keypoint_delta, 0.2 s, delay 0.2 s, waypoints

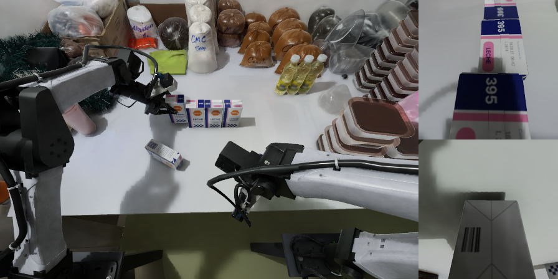R 139 511 168, 16 93 34, -87 -3 50, 35. L -121 475 412, 80 60 3, 1 4 -100, 35. Camera 563, 0 86 51, 100 0 0

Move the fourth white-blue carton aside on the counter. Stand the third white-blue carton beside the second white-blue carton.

R502516498496499500514502490 L501516495498500504500504482
